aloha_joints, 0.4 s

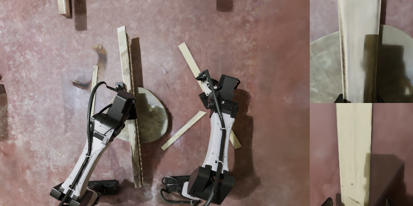R joints -23 121 87 -46 -8 -44, 407 -370 26, 22 6 -97, 37 -93 2, 54. L joints -33 124 112 -68 -5 -31, 396 -21 114, 21 -2 -98, -4 -100 1, 32. Camera 422 -251 903, -3 15 -99, -13 -98 -14
[-0.573, 2.166, 1.950, -1.180, -0.088, -0.535, 0.35, -0.400, 2.111, 1.514, -0.803, -0.132, -0.772, 0.59]

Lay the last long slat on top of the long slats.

[-0.572, 2.197, 1.964, -1.182, -0.083, -0.535, 0.17, -0.400, 2.127, 1.500, -0.804, -0.132, -0.772, 0.60]
